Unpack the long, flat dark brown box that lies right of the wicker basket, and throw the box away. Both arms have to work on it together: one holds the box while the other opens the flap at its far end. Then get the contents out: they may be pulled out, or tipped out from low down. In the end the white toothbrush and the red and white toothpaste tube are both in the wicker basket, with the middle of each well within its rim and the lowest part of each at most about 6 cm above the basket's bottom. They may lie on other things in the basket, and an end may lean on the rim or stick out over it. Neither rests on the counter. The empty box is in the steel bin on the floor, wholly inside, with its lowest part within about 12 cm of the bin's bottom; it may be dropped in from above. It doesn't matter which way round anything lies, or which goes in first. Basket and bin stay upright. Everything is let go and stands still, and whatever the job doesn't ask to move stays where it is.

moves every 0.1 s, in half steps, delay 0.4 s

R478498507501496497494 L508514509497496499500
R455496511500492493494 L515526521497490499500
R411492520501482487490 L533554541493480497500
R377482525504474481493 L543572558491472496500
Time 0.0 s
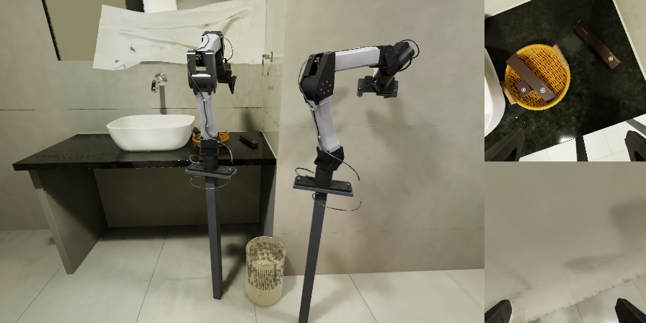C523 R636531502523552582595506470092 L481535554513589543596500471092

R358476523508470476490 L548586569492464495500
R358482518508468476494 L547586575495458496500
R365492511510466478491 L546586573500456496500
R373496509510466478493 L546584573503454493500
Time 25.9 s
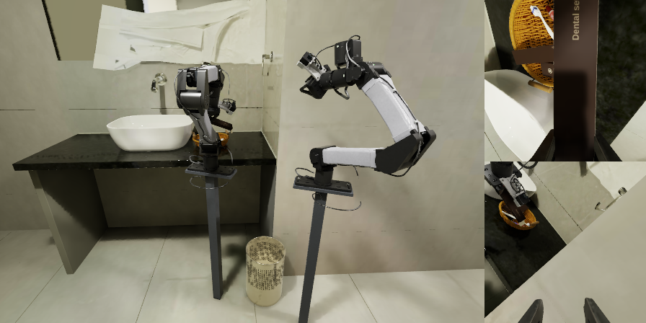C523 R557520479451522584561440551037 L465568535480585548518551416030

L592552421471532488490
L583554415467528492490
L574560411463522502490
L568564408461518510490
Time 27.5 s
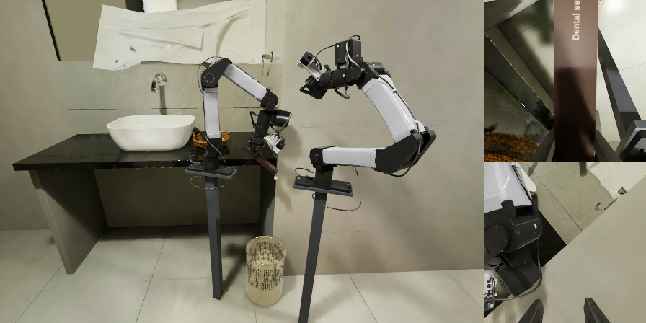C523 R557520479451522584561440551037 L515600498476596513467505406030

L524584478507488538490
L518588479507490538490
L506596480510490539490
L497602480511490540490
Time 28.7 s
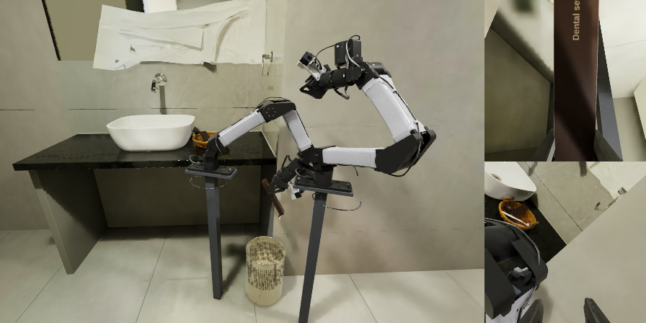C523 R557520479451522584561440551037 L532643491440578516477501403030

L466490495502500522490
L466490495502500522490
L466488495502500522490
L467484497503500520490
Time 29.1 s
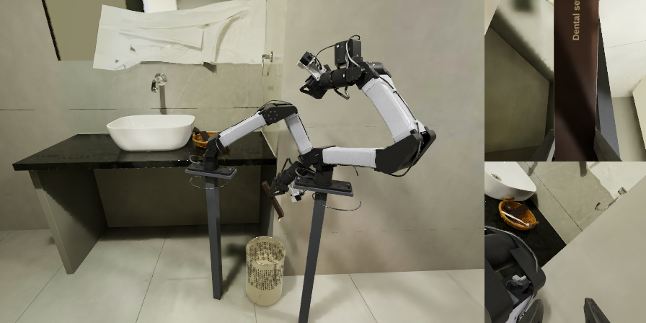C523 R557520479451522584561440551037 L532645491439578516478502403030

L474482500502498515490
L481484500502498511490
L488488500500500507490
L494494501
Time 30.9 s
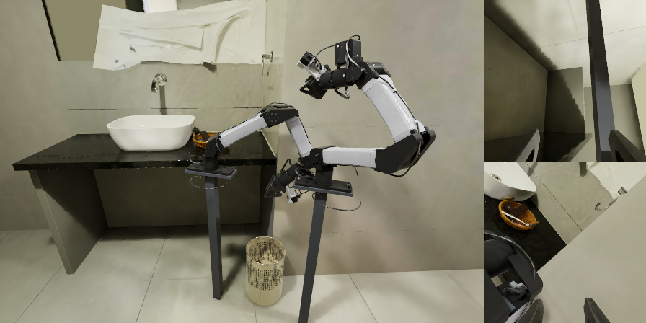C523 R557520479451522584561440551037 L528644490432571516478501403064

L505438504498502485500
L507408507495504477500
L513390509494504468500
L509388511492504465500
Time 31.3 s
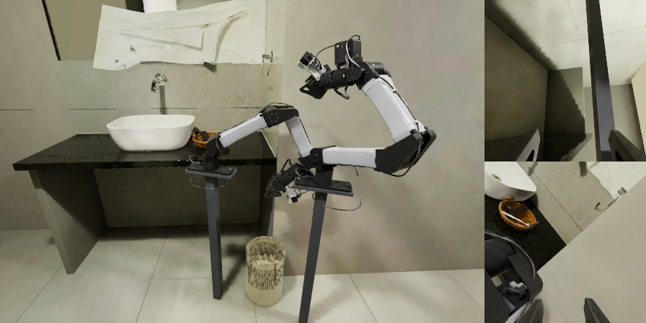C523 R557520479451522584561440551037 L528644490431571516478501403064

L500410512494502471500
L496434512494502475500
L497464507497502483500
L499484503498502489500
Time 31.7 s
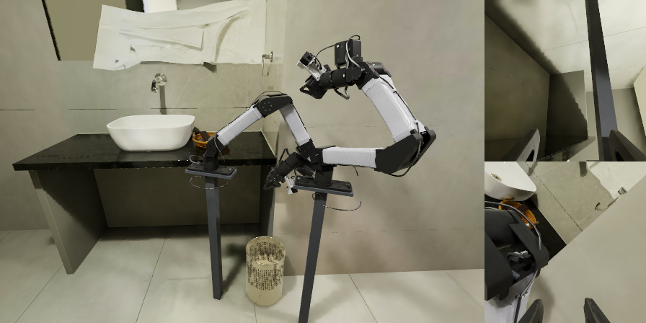C523 R557520479451522584561440551037 L527631490438577516476501403064

L506494501499500491500
L506496501499500491500
L506496501499500491500
L506496501499500491500
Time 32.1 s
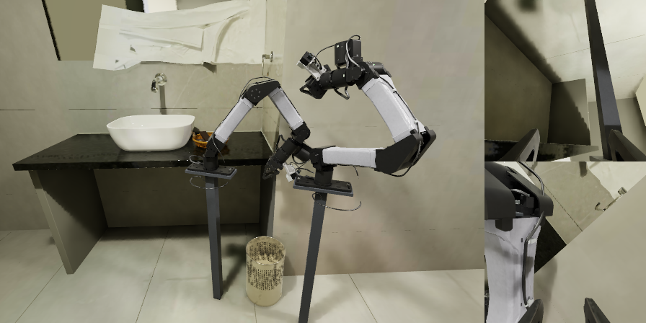C523 R557520479451522584561440551037 L526621492445582515474501403064

L508496502499498491500
L510496501500498493500
L506498501
hold
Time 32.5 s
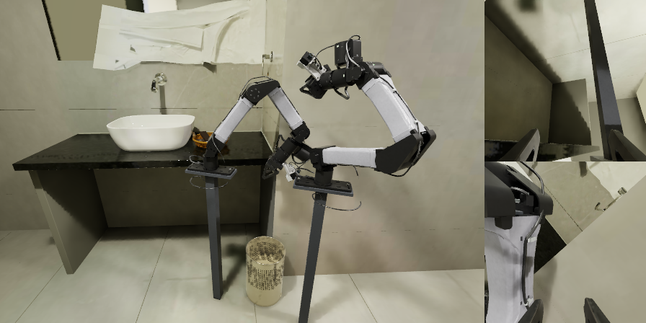C523 R557520479451522584561440551037 L526620492445582515474500403064

hold
hold
hold
hold
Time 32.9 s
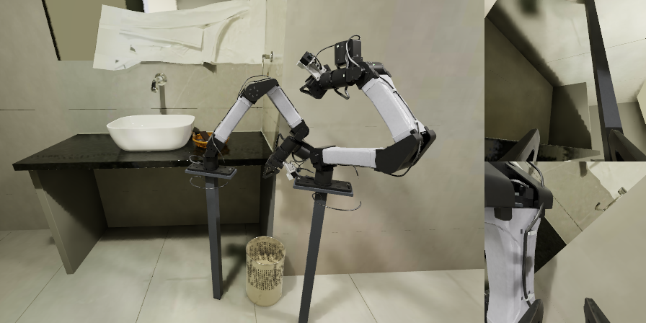C523 R557520479451522584561440551037 L527620492448584515474501403064

hold
hold
hold
hold
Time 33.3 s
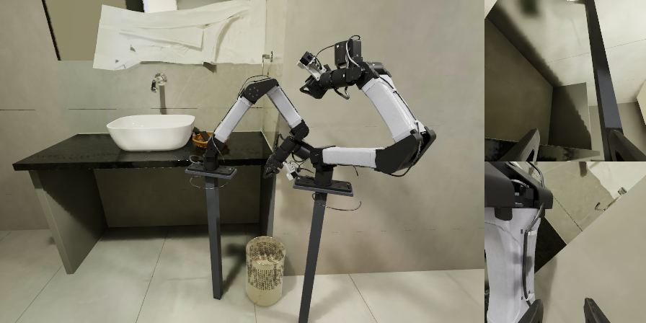C523 R557520479451522584561440551037 L527620492448584515474501403064

hold
hold
hold
hold
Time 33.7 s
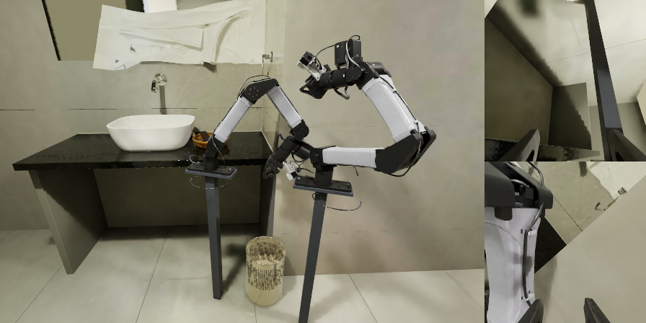C523 R557520479451522584561440551037 L527620492448584515474501403064

hold
hold
hold
hold
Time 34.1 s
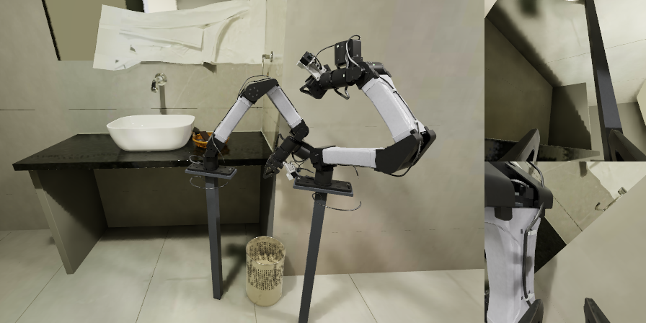C523 R557520479451522584561440551037 L527620492448584515474501403064

done
